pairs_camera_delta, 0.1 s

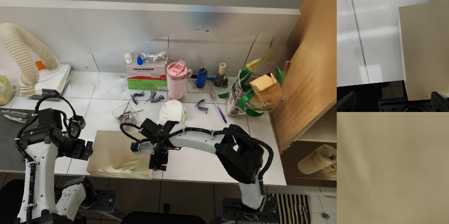R -52 196 873, -24 55 80, 6 -81 58, 94. L -341 144 783, 2 31 95, 98 16 -8, 94. Camera 884, 0 -53 -85

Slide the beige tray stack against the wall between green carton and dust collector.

R: position x=-59 y=-16 z=+1 rotation rx=+3.4 ry=-2.8 rz=+2.8 | L: position x=-18 y=+37 z=-8 rotation rx=-5.1 ry=+1.7 rz=-0.3
